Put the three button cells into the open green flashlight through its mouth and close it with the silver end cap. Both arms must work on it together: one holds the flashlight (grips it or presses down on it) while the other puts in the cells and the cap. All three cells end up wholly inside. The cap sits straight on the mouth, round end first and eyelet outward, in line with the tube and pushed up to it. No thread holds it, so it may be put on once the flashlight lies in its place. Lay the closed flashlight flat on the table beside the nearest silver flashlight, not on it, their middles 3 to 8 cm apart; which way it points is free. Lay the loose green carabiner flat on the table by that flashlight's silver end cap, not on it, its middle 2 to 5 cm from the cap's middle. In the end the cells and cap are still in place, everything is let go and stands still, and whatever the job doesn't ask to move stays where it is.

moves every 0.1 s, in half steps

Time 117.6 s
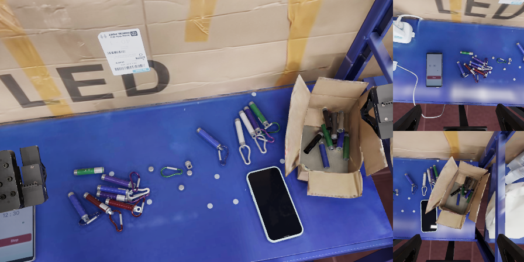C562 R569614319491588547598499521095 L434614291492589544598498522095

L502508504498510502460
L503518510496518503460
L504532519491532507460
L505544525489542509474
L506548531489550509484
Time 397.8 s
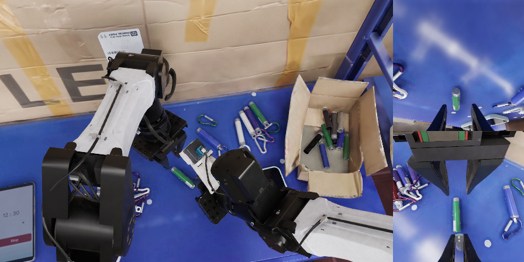C562 R497673314447568550569501572012 L484678326523596481566499575032

R493522493 L510512487490498499500
R495522493 L510512487490498499500
R495522493 L508512485490498499500
R495522493 L508512485490498499500
R495522493 L508512485490498499500
R495520493 L508512485490498499500
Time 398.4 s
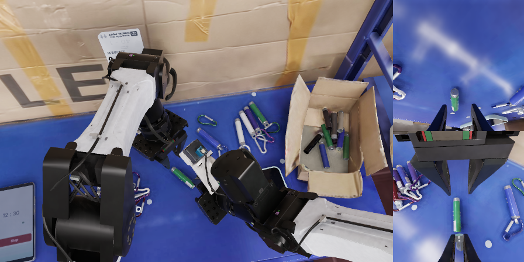C562 R497674314447568550569501573012 L484678326523596482566499575032

R495518493 L506512485488498499500
R495508495 L506512485490498499500
R494504499 L506510485490498499500
R496504500 L506508485490498497500
R496504500 L504508484490500497500
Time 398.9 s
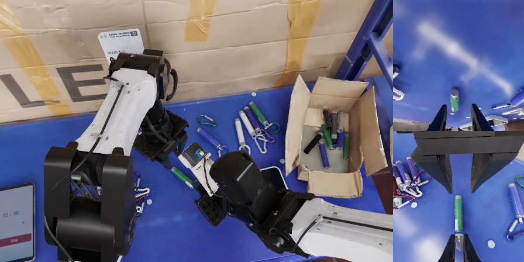C562 R497675314447569549568500573012 L485678326523596481566499575032

R496504500 L504508484490500497500
R498504500 L504508484490500499500
R498504500 L504508486490500499500
R496504500 L504508486490500499500
R498504500 L504508486490500499500
R498504500 L504506486492500499500
R498504500 L504504486492500499500
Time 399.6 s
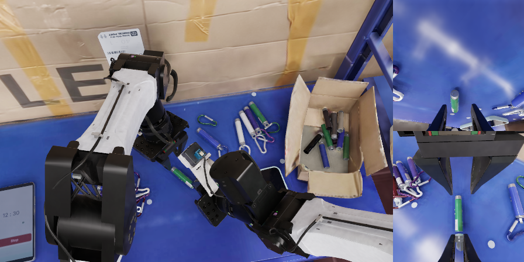C562 R497675314447569549568500573012 L485679326523595480566500575032

R498504500 L504504486492500499500
R498504500 L504504486492500499500
R498504500 L504504486492500499500
L503504488492500499500
L503504488494500499500
L503502490
L503500492
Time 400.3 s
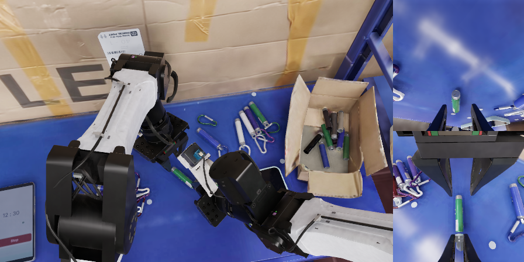C562 R496676314446569549568500574012 L485679325523595479566501575032

L503500492
L503506490494500499500
L504512486492500499500
L504512486492500499500
L502516484490500501500
L502518482488500501500
L502518484488500501500
L500518486490500501500
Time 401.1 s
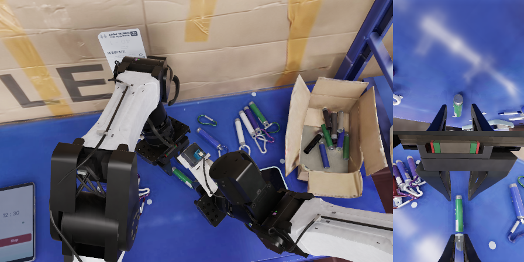C562 R496676314446569549568500574012 L485682324523594475566504575032

L499516488492500501500
L501510490494500499500
L501514490492500499500
L499520488492500501500
L499518490492500501500
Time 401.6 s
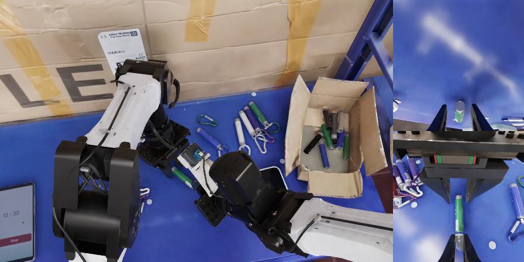C562 R496676314446569549568500574012 L485684323523593473566506575032

L499516490492500501500
L499518488492500501500
L499518488492500501500
L500500500500500500500
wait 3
L500502500500500500468
L500500500500500500468
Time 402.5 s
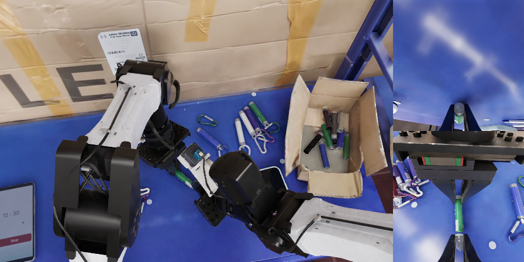C562 R496676314446569549568500574012 L485684323523593472566506575012

L500500500500500500487
L500500500500500500490
L500502500500500500490
L500502500500500500490
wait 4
R500506498
R502512498498500498500
R502512498
R504514498498500496500
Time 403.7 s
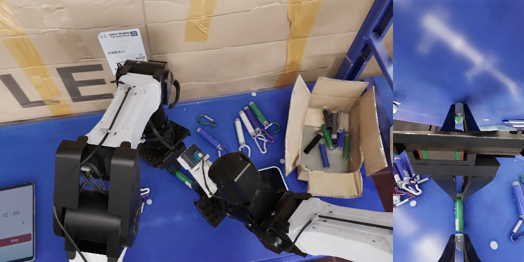C562 R496677313447570548567500574012 L485684323523593472566506575011

R502514498498500496500
R504514498
R504516498497500496500
R504516498
R504516498497502496500
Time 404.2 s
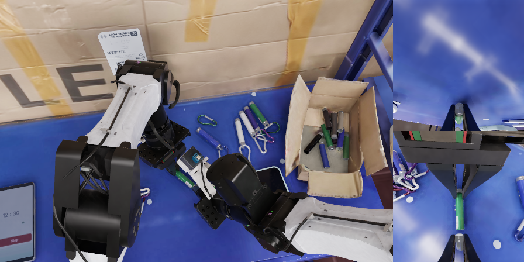C562 R497680313449572546567500574012 L485684323523593472566506575011

R504516498
R504516498497502496500
R504512498
R504510500
R504510500
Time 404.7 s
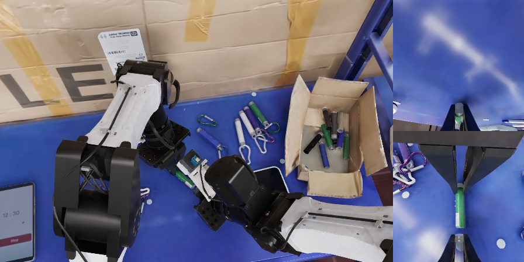C562 R497683312450574545567500574012 L485684323523593472566506575011

R506514499498502498500
R506516499497502496500
R508516497
R508516497
R500500500500500500500
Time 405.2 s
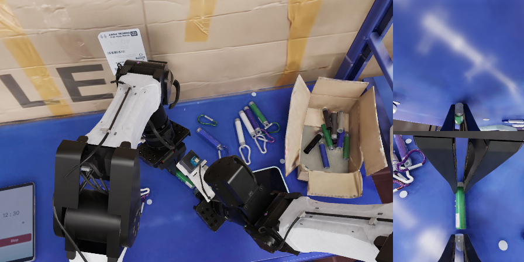C562 R497684312450574545567500574012 L485684323523593472566506575011

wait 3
R502504502
R502506504500502498500
R501506506
R499506506
R497506508
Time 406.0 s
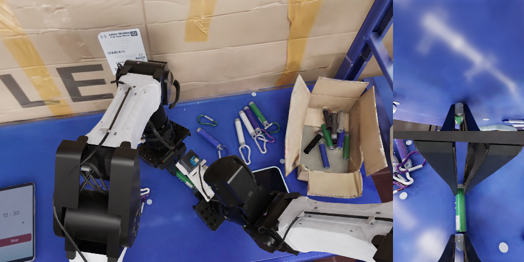C562 R497684313450574545567500574012 L486684323523593472566506575011

R497506508
R497506508
R497506508
R497506508
R497506508
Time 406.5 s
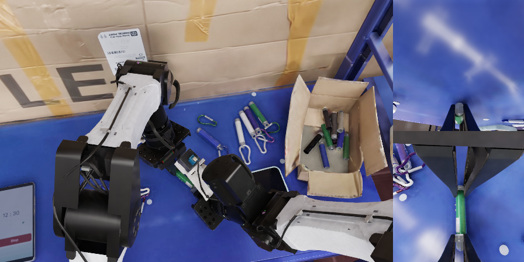C562 R496684313450574545567500574012 L486684323523593472566506575011

R497506508
R497506508
R497506508
R497506508
R497506508
R497506508
R499504506
R502504504
R502502504
R504502502
R504502502
R506502501
R506502501
R506502501
R506502501
R506502501
R506502501
R506502501
R504502500
R504502500
R504502500
R504502500
hold
R504502500
R504502500
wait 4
R502500498
R502498498
R504498498
R504498500502502498500
R504498500
R504498500
R506498503
R506498503
R504498500
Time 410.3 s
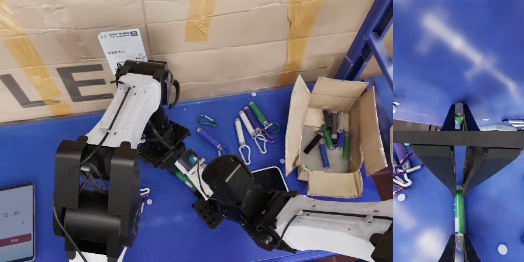C562 R496684313451574546568499574012 L486684323523593472566506575011

R504498500
hold
hold
hold
hold
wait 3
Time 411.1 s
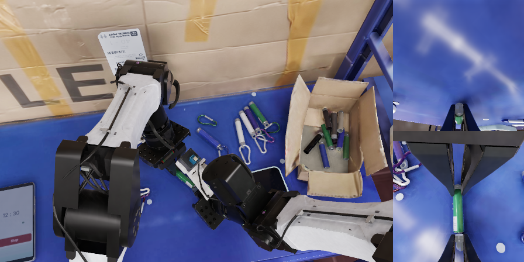C562 R497684313452574546568499573012 L486684323523593472566506575011

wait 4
R496498500
R494498499
R494498499
R494498499
R494498499
R494500499
R494500499
R494498501
R494498501
R494498501
R494500499
R494498501
R496500502
R496500502
R496498502
R496498502
R496500502
R496500502
R496498502
R496498502
R496498502
R496500502
R496500502
R496498502
R496500502
R496500502
R496498502
R496498502
R496498502
R494500501
R494502503
R494502503
R492504503
R491502505
R491504505
R491504505
R491504505
R491504505
R491502505
R494504503
R496504502
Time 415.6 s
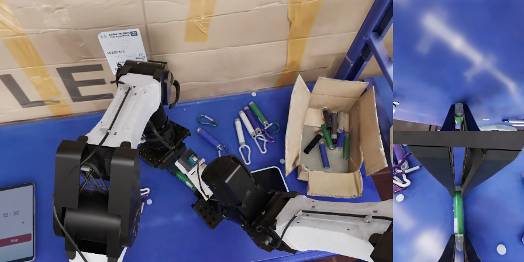C562 R497684314451574547568498573012 L486684323523593472566506575011

R496504502
R496504502
R496504502
R494502501
R494502503
R494502503
R491500505
R491500505
R492500503
R494502503
R494502503
R494502503
R494502503
R494502503
R494502503
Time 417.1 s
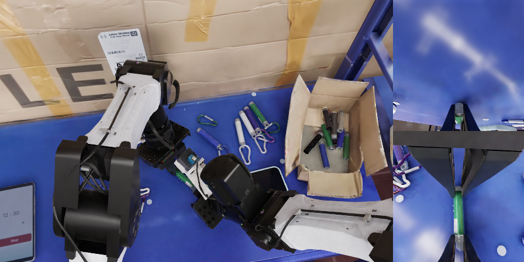C562 R496684314452574546568498573012 L485684323523593472566506575011

R494500503498498502514
R494500503498498502514
R492500503500498502509
R496498502
R496498502
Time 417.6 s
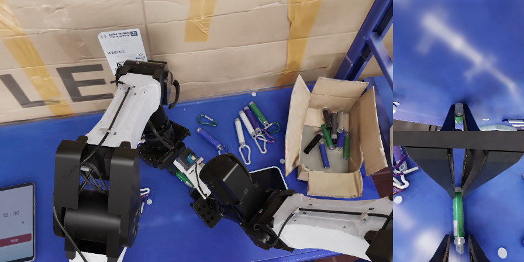C562 R496684314452574547568498573025 L486684323523593472566506575011

hold
R496498503
R495500507
R493500507
R493502507
R495502505
R498502504
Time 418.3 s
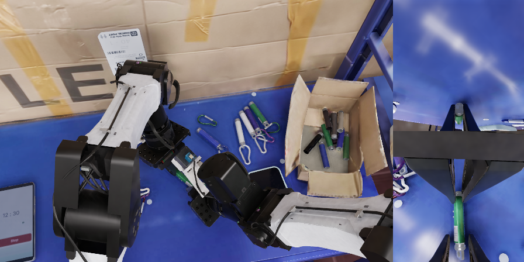C562 R495684315451574547568498573025 L486684323523593472566506575011

hold
hold
hold
hold
hold
hold
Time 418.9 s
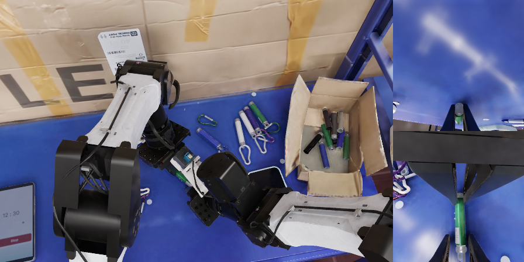C562 R494684315450573546567499574025 L486684323523593472566506575011

hold
hold
R504502498498502498500
R504502497
R506502497
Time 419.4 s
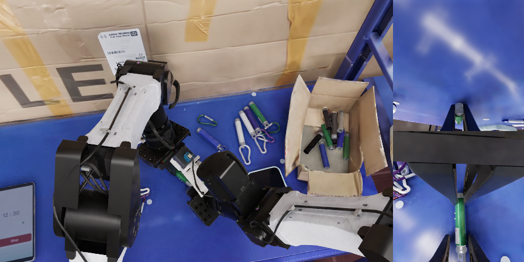C562 R494684315450574546567499574025 L486684323523593472566506575011

R508502497
R508502497500504498495
R508502497500504498495
R508502497500504498495
R508502497500504498495
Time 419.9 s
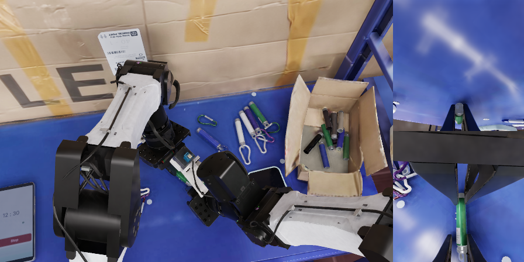C562 R494684315450574546567499574019 L486684323523593472566506575011

R508502497500504498495
R508502497500502498495
R508502497500502500495
R506502497500502500495
R507502495500502500495
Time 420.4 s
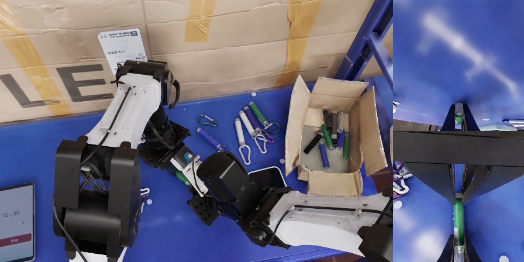C562 R494684315451574546567498574013 L486684323523593472566506575011

R507502495500502500495
R507502495500502500508
R507502495
R507502495
R507502495
R507502495
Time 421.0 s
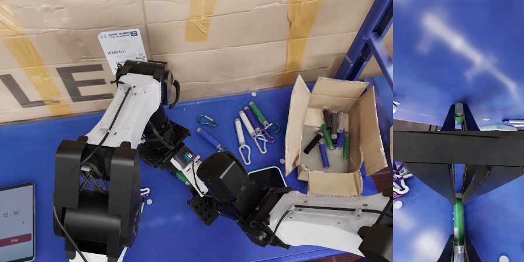C562 R494684315451574547567498574013 L486684323523593472566506575011

R506502497
R506502497
R506502497
R506502497
R506502497
R506502497
R506502497
R506502497
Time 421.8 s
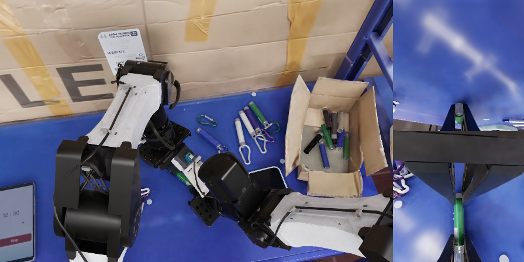C562 R495684315450573547568499574013 L486684323523593472566506575011

R506502499
R504502498
R504502498
R504502498
R504502498
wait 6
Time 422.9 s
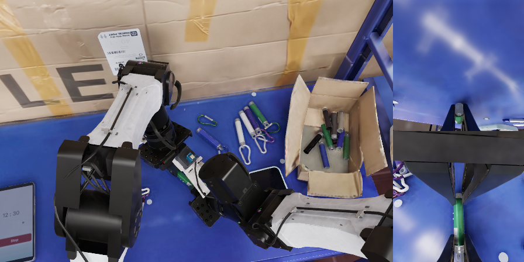C562 R495684315451573547568499573013 L486684322523593472566506575011

hold
R502502500498500498490
hold
R500502500498500498488
R500502500498500498488
R500502500500500498488
L498496502500500500516
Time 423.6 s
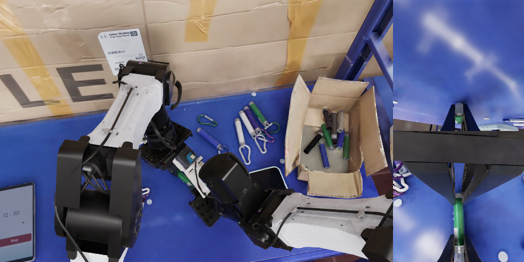C562 R495684315451573547568499573013 L486684322523593472566506575012

L498494502500500500516
L498490504500500500513
L495486505
L495478507
L491470505
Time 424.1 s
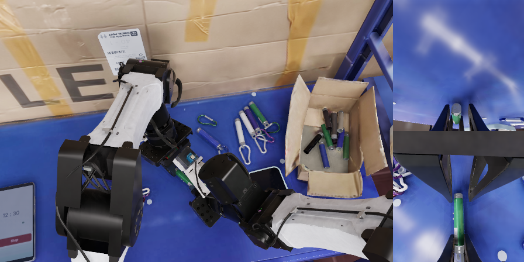C562 R496684315452574547569498573013 L487684324523594473566505575025

L488458503
L482452498
L468442494503500506506
L453434488510502513506
L440424481520504520500
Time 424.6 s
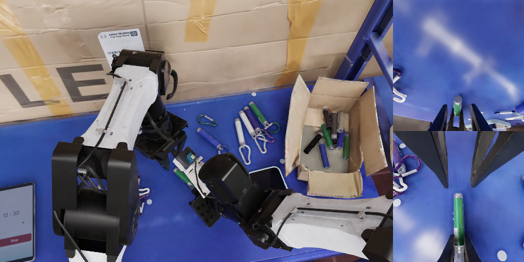C562 R496684315452574547569498573013 L483680325520595475566506575030

L429404483533506524500
L422402481539508525500
L416412480539510527500
L422432481533510524500
L420444476531510524500
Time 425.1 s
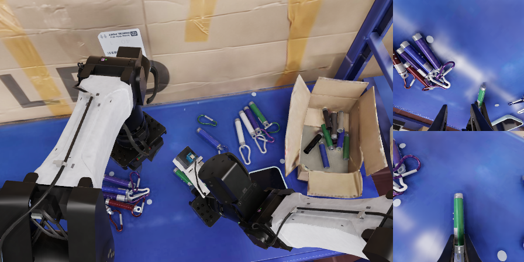C562 R496684315452574547569498573013 L470667319505600492567503574030

L421446472529510526500
L421444470531510526500
L419438472533510526500
L417438470533512526500
L419440470531510526500
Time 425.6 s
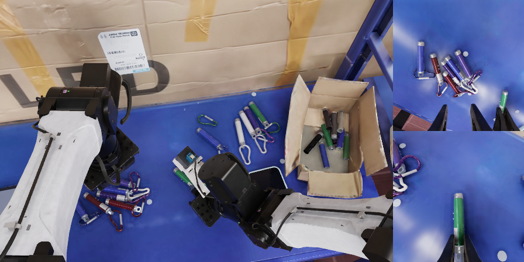C562 R496684315452574547569498573013 L456661311491599506570502572030

L421442472531510526500
L427446473529512526500
L434450478527512523500
L444454483524510521500
L461462493518508516500
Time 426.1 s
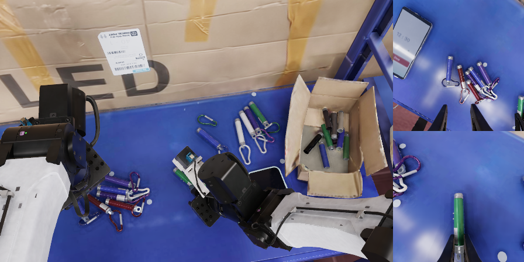C562 R495684315452574547569498573013 L444655304481596518572501570030

L466466496516508514500
L470468494515506512500
L469468490515506512500
L473466493515506512500
L475466493515506512500
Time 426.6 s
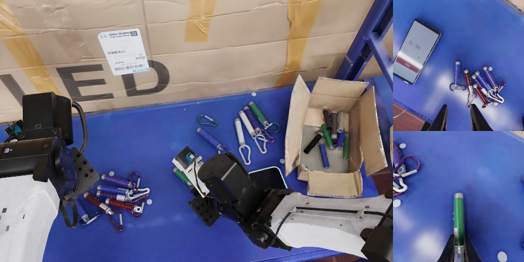C562 R495684315452574547568498573013 L440653302477595523573502568030

L476468495515504512500
L475468493515504510500
L476470495515504510500
L482472498513504510500
L488474501511504507500
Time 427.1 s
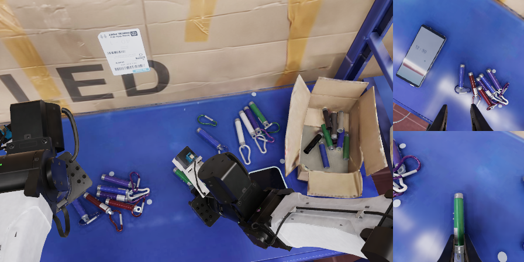C562 R495684315452574547568498573013 L437652300474593526574502567030

L490474503509502505500
L492476503509502505500
L492476503509502505500
L492476503509502505500
L492476503509502505500
L492476501509502505500
L492476501509502505500
L494478501507500505500
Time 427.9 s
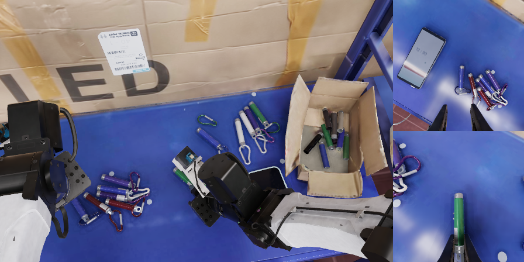C562 R495684315452574547568498573013 L437651301474592528575501567030

L494482501505500505500
L494484501506500503500
L496484502506500503500
L496486502
L496484502506500503500
L496484502
L496484502506500503500
L496484502506500503500
L496484502506500503500
L496486502
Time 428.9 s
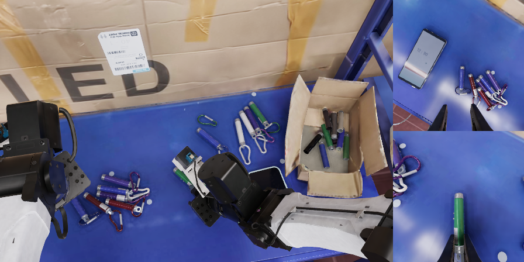C562 R495684315452574547568498573013 L437650300473592529575501567030

L496488502
L496492502
L498496502
L498496504
L498496504
R500496500 L498496504
R500490502500500502490 L498496504
R498486502502500504490 L498496504
R498482504 L498496502
R498482504 L498496502
R498482504
R498482504
R498482504
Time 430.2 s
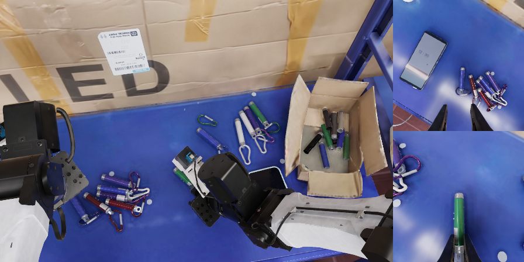C562 R495684315452574547568498573013 L436650300473592530575501567031

R498482504
R496484503
R493484505503500504490
R491484507505500507490
R491484507505500507490
R491484507505500507490
R491484507505500507490
R493484507505500507490
R493484507505500507490
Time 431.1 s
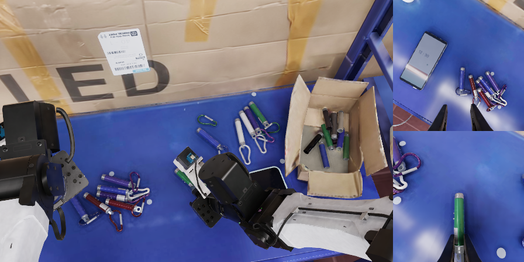C562 R496684314452575547568498573013 L436649301472591530575501567031

R493486507503500506490
R491484507503500506490
R489484507505500507490
R489484505505498507490
R489484507503498506490
R491484507505500507490
R489484507503500506490
R489484507505500507490
R491484507505500505490
R489484507505500505490
R491484509505500507490
R493484509505500507490
R491480509505500507490
R489476509505500507490
R487472508507500509490
R487470510507500509490
R486470512509500509490
R486472512507500509490
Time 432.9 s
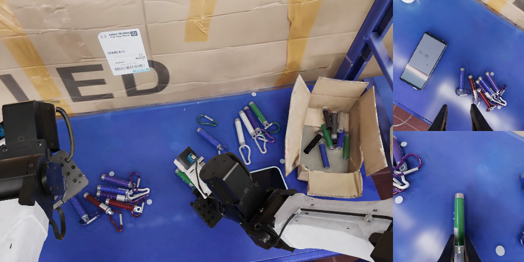C562 R496684314452574547568498573013 L436649301472591530575501567031

R486474512507500509490
R486474512507500509490
R487474510507500509490
R485474510507500509490
R485474510507500509490
R486474512507500509490
R486474512507500509490
R486474512507500509490
R484474512507500509490
R484474512507500509490
R484474512509500509490
R484474512509500509490
R486474512509500509490
R486474514509500509490
R486474514509500509490
R484472514509500509490
R484472514509500511490
R484472514509500511490
R484472514509500511490
R484472512509500509490
R484472512509500509490
R484474512507500509490
R486478512507500509490
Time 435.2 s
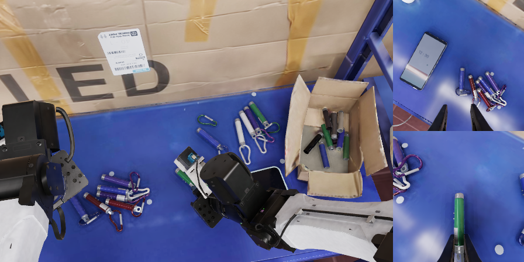C562 R496683314452574547568498573013 L436649301472591530575501567031

R486478512507500509490
R486478512507500509490
R486480512507500509490
R487480510507500507490
R487480510507500507490
R489480511505500507490
R489480511505500507490
R488468513505500507490
R488454513505500507490
